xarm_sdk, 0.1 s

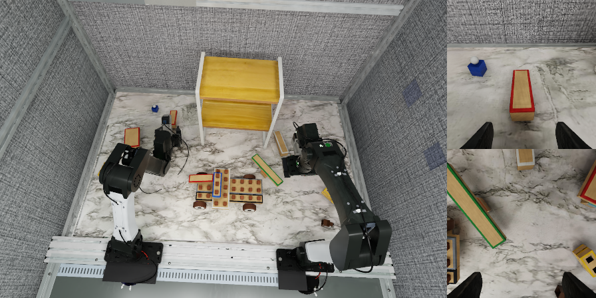R 288 -265 156, 22 -3 -97, 12 -99 6, 78. L 507 240 51, 94 5 -33, 4 -100 -2, 61. Camera -91 0 981, 48 0 -88, 4 -100 2
right.set_servo_cartesian([288.0, -265.2, 156.1, 176.5, -12.4, 7.8])
right.set_gripper_position(718)
left.set_servo_cartesian([507.2, 240.4, 51.0, -177.3, -70.7, -0.1])
left.set_gripper_position(562)

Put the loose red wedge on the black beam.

right.set_servo_cartesian([287.8, -254.3, 159.9, 179.8, -13.9, 10.1])
right.set_gripper_position(720)
left.set_servo_cartesian([516.9, 240.6, 63.1, -179.5, -74.7, 3.0])
left.set_gripper_position(558)
